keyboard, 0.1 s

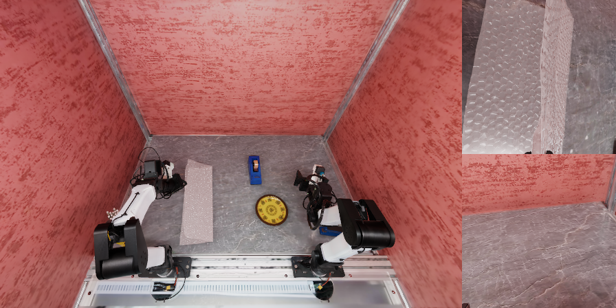R 385 763 496, 10 19 98, 99 4 -11, 94. L -210 766 436, 45 74 49, 79 -59 15, 8. Camera 887, 1 78 63, 100 -1 0

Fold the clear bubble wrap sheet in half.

L> a5 f8 l1 x8
